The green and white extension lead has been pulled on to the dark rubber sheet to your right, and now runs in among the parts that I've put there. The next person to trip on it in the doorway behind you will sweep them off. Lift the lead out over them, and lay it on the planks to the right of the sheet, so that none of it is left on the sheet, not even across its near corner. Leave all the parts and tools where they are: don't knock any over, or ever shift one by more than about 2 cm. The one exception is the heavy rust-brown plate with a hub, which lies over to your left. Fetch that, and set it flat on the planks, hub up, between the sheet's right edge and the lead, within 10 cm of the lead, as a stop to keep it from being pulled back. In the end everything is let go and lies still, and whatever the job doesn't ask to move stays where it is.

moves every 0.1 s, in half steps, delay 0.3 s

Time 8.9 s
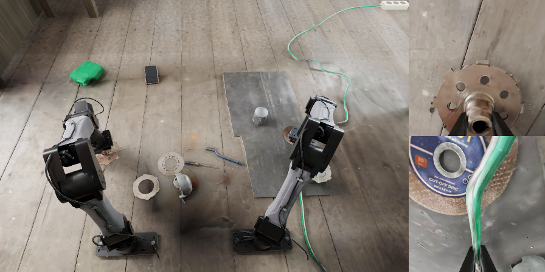C556 R599718377496599490589499455007 L405710372493598518593500536030

R473420491502514504493 L522438518514510505490
R473420491502512504493 L522438518514510503490
R473422489502512504493 L520438518514510503490
R475420490502510502493 L520438518514510503490
R475420490502510502493 L522438520514510503490
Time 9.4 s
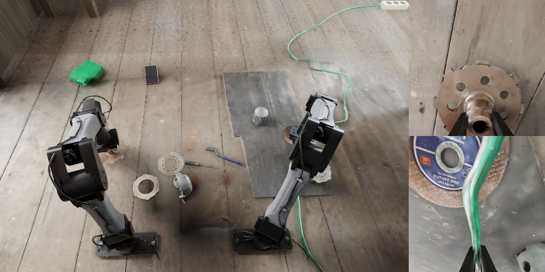C556 R598715377494599489585499447007 L411709373494598518595500530030

R475424488502510502493 L520438520514508503490
R475430488502508502493 L512438517514506503490
R475434488500508504493 L509440515514506503490
R475436488500506504493 L507442513514504503490
R475438488500506502493 L507442513514504503490
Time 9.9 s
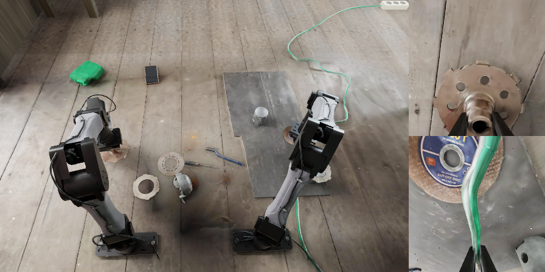C556 R598712377494599490584499445007 L413709374494598518596500527030

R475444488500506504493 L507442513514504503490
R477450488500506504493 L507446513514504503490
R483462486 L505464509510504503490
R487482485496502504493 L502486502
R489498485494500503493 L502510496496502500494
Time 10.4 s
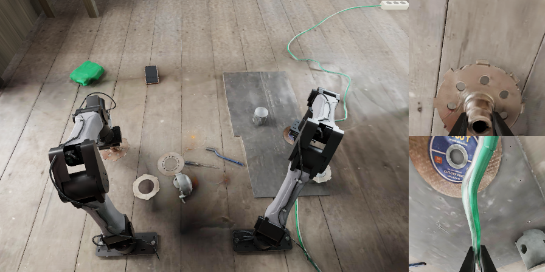C556 R596706378495600492583500444007 L414703375494597522596500526030

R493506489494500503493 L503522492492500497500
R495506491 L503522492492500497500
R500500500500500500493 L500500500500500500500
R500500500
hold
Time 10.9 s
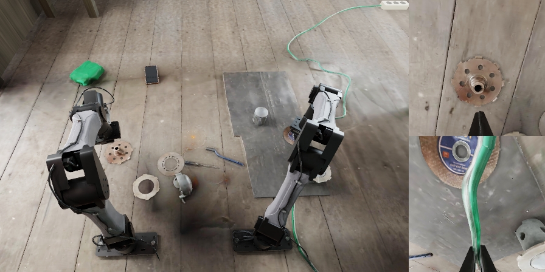C556 R595703377493599491582500442007 L414698376492596527597501525000

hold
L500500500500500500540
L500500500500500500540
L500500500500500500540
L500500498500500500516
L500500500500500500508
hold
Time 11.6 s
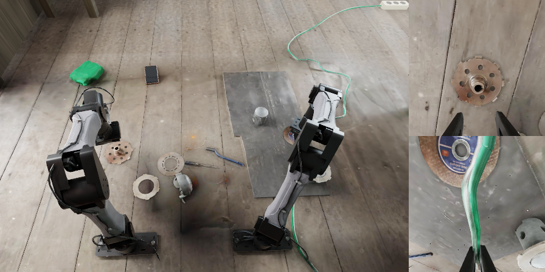C556 R595703377493599491582500442007 L414698376492596527597501525047

hold
hold
L500524500
L500546500498500500500
L500572502496498498500
L497578508
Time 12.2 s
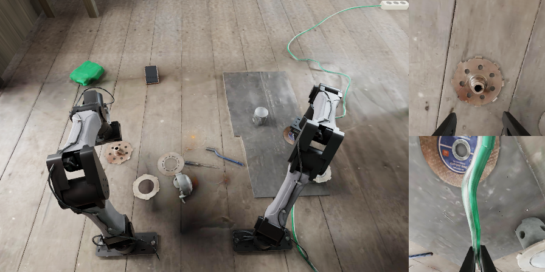C556 R595703377493599491582500442007 L414698376492596527597501525054

L495578516
L494568518502498500500
L494554520
L494544520
L495540514
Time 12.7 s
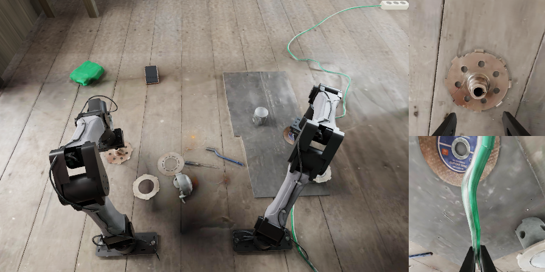C556 R595703376493599491582500442007 L414710374494597522597501525054

L497540512
L497540508500498500500
L497540508
L497540506
L497536506
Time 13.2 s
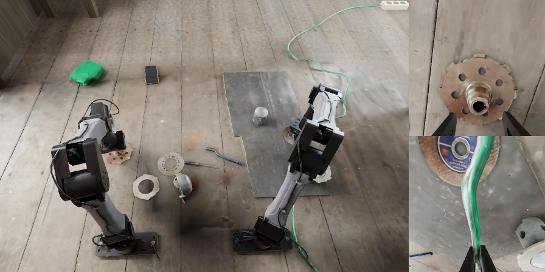C556 R595703376493599491582500442007 L414714376493597524597501525054

L498530504
L498526504
L498524504
L498522502
L498522502
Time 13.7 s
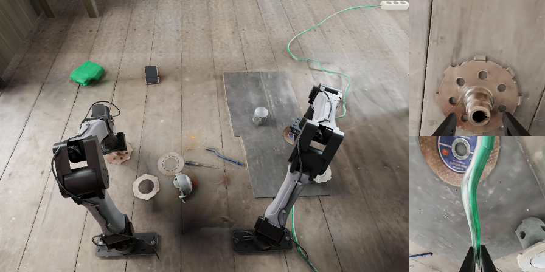C556 R595703377493599491582500442007 L414717376493597524597501525054

L498522502
L498520500
L498512502
L498504502
hold
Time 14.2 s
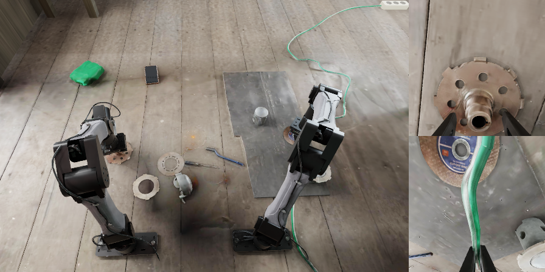C556 R595703377494599491582500442007 L414719376493597523597501525054

hold
hold
hold
L500500498498498500460
L500500498498498500460
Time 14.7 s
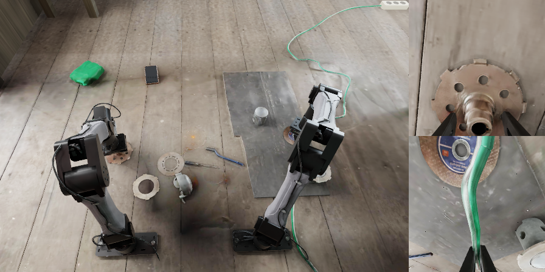C556 R595703377494599492582500442007 L414720377493597524597501525054

L500500498498498500465
L500500498498498500471
L500500498498498500471
L500500498498500500471
R504476500504500498493 L500480498
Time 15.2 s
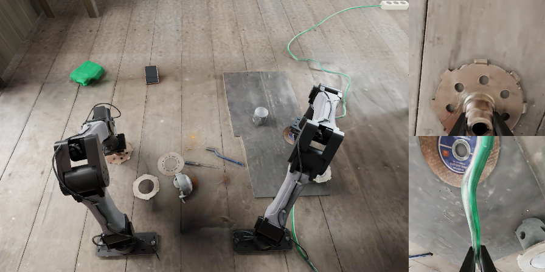C556 R595703377494599492582500442007 L413720377493597524597501526030

R508450499511500495493 L500460498
R524414500521494488493 L508432505
R540384502530486483493 L515408511
R550384503528482479493 L526410521506506501490
R553406495522482482493 L532422521508512501490
R547436490511484485493 L533434515508514501490
R541456490507486487493 L529440513508512501490
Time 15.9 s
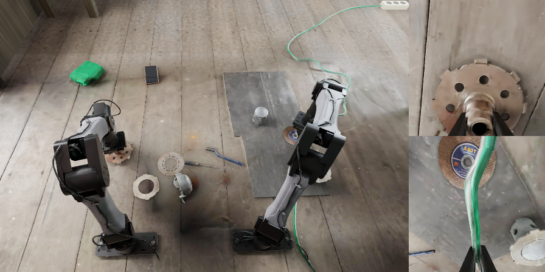C556 R598690379501600505584503446007 L415714377494598520597501526030

R537460493507488487493 L523440516510512501490
R535460495507490487493 L520442520512510501490
R535456495509492487493 L518446520514510501490
R534454497509492487493 L518448520514510501490
R532456497509494487493 L518450520512510501490
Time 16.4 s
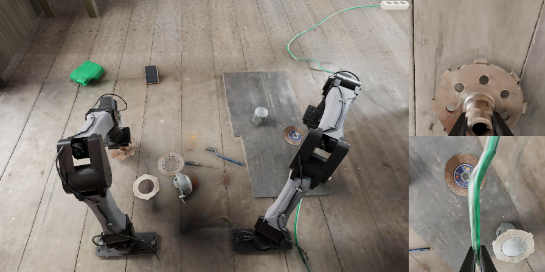C556 R603684379504599511589502454007 L421711378495598518598501520030

R532456497511494487493 L518450522512510501490
R532456497511494487493 L518450522514510501490
R530458499511496487493 L514454519514508501490
R528462501509498489493 L508456517512506501490
R524466502509498489493 L504456516512506501490
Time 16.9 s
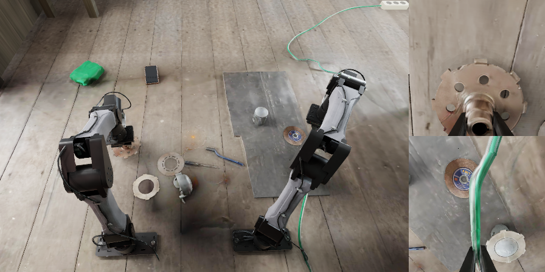C556 R605682378506599513590501457007 L424710379496598519599501517030

R522468502509500491493 L502456516512506501490
R522472500507500491493 L502456516512504501490
R522472500507500491493 L502456516512504501490
R518474500507500491493 L503460514512504501490
R512482499505500492493 L503468508510504501490
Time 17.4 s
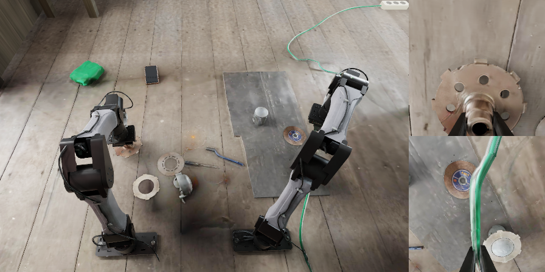C556 R607680379507599515591500458007 L425710380496598519599501516030

R508488501 L502476504508504501490
R506494503 L502486502
R506498503 L502496502
R504500502
R504500504
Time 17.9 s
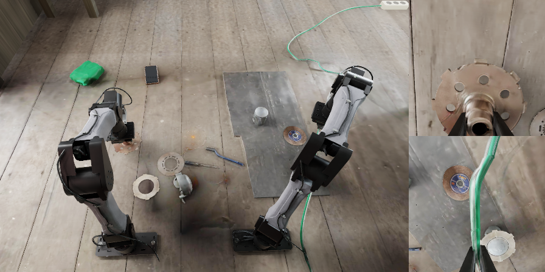C556 R608677378510598517591498459007 L425705381496597523599501515030

hold
R523502490498496498493 L521500510500504500490
R546502478497490494493 L543500516500510500490
R569504466495484489493 L564500524500514500490
R580508461493478487493 L572506527498514498490
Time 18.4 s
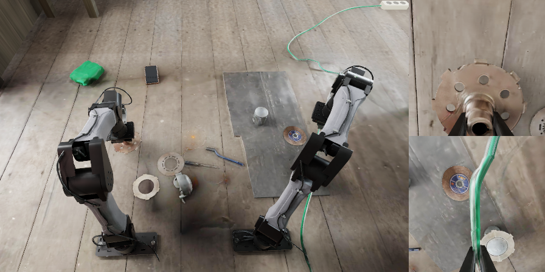C556 R609677378510598517591498459007 L425705381496597523599501514030

R584512464493474485493 L570514527496514498490
R560512479495478489493 L545524516492506497490
R564514480493478487493 L547534514490504499490
R570516478491476487493 L553536515488506499490
R587520470491476485493 L568532522490510499490
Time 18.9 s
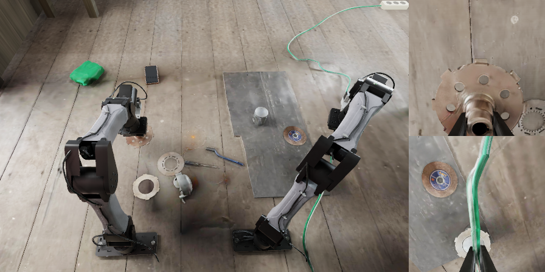C556 R623676370514597518594492467007 L440700387500596529600501499030

R574526477491482489493 L552532519492506499490
R574538479489480491493 L550532519492504499490
R578544481487476491493 L550534519490506501490
R591548474487476489493 L566532526490508501490
R578546479489482491493 L550534519490506501490
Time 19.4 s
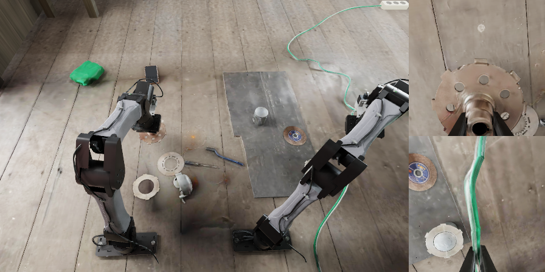C556 R634673364521596519596484479007 L452700390503596528599500489030

R578550481489480491493 L551534517490506501490
R582556482489476489493 L549536517490506501490
R595562475489474487493 L564536524490508501490
R580560481491480489493 L551538515490506501490
R578572483491484493493 L551540515490506503490
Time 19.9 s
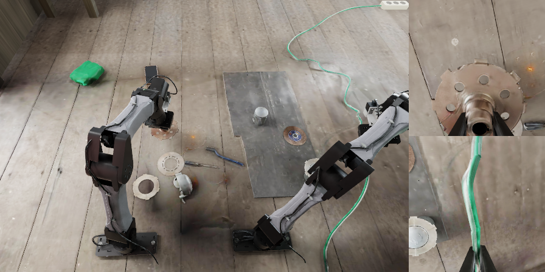C556 R646675358525595518597476492007 L464700395506596528598500480030

R576586483488484497493 L551540515490508503490
R585600476486486501493 L564538524490510503490
R572592481488490503493 L551540517490508503490
R570594482490492503493 L551542513490508503490
R570590484492492501493 L551544513488510503490
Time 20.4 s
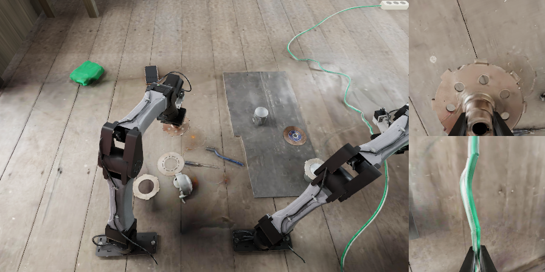C556 R659680352530594517595469503007 L477699400509595529595500470030

R576596481492494501493 L562542522490512503490
R566588486492496503493 L549544515489510505490
R559598487491496505493 L541554508489512505490
R557604487491496505493 L534560505487512507490
R562616484492496503493 L539566512487514505490
